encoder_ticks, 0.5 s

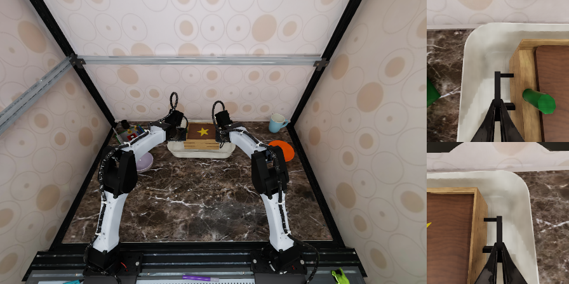R joints 23 132 111 -34 13 19, 556 -129 91, 59 -1 -81, -3 -100 0, 8. L joints -21 135 115 -35 -11 -15, 565 119 91, 59 -3 -81, -4 -100 0, 8. Camera -58 -53 795, 64 -2 -77, -1 -100 1
2305,3555,3311,1656,2200,2261,8,1811,3585,3352,1649,1920,1873,8

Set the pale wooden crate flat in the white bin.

2307,3564,3273,1703,2198,2264,0,1811,3591,3312,1692,1925,1870,0
